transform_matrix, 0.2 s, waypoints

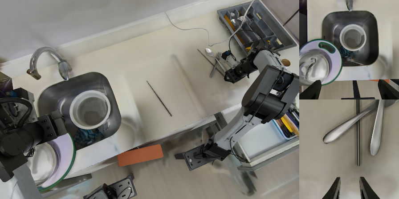R 286 -499 46, 20 5 -98, 19 -98 -1, 33. L 276 270 316, 47 0 -88, -3 -100 -2, 92. Camera 68 24 814, 32 -13 -94, -37 -93 0
right matrix: 0.961 0.193 0.197 0.286 0.186 -0.981 0.051 -0.499 0.203 -0.012 -0.979 0.046; gripper: 0.033
left matrix: 0.884 -0.029 0.467 0.276 -0.033 -0.999 0.000 0.270 0.467 -0.015 -0.884 0.316; gripper: 0.092

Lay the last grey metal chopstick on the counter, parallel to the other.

right matrix: 0.947 0.218 0.237 0.295 0.207 -0.976 0.070 -0.501 0.247 -0.017 -0.969 0.052
left matrix: 0.883 -0.029 0.468 0.276 -0.033 -0.999 0.000 0.270 0.468 -0.015 -0.884 0.317
